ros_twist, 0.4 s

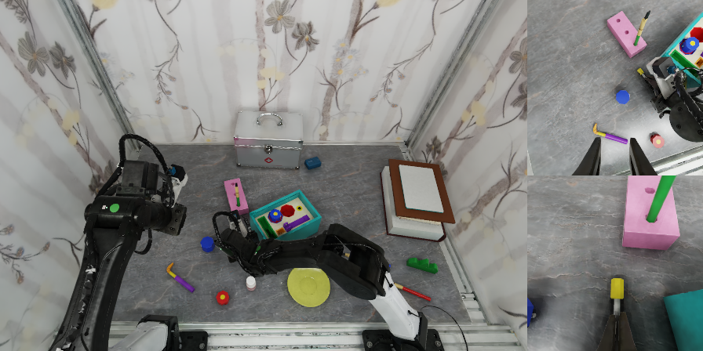R 307 136 21, 70 25 -67, 35 -94 1, 5. L 243 267 264, 49 -16 -85, -33 -95 -1, 27. Camera -127 59 881, 63 -1 -78, -1 -100 0

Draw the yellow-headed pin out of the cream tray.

right_twist: {linear: {x: -0.001, y: 0.001, z: -0.021}, angular: {x: 0.02, y: -0.03, z: 0.03}}
right_gripper: {position: 0.000}
left_twist: {linear: {x: 0.000, y: 0.000, z: 0.000}, angular: {x: 0.00, y: 0.00, z: 0.00}}
left_gripper: {position: 0.027}
